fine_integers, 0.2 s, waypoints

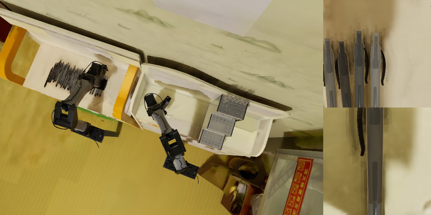R 273 -62 4, 15 -7 -99, -32 -95 2, 10. L 302 332 55, 14 0 -99, 2 -100 0, 15. Camera 112 -140 1508, 13 5 -99, 36 -93 0
27326,-6193,420,30428,-5010,2424,1000,30216,33212,5460,31315,292,2253,1536

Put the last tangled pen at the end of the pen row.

26236,-5118,9101,31384,-5232,3496,364,28479,31076,14203,29659,-1669,2706,1514
